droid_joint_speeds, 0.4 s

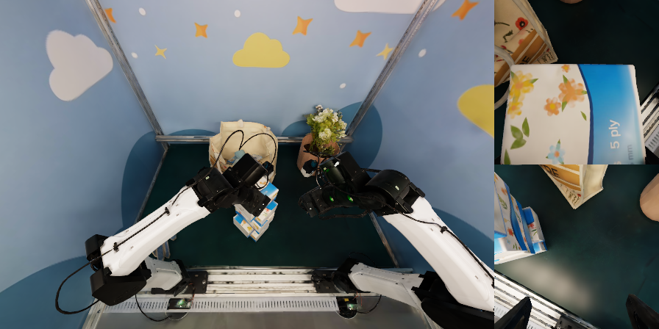R joints 37 70 88 -81 4 6, 214 -163 296, 41 20 -89, 49 -87 2, 94. L joints -53 83 94 -66 -3 -7, 222 25 290, 37 -42 -83, -72 -69 2, 80. Camera -53 64 798, 63 -1 -77, 0 -100 1

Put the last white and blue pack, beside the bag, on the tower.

[0.00, 0.00, 0.00, 0.00, 0.00, 0.00, 0.00, 0.01, -0.01, -0.01, 0.01, 0.02, 0.02, 0.00]
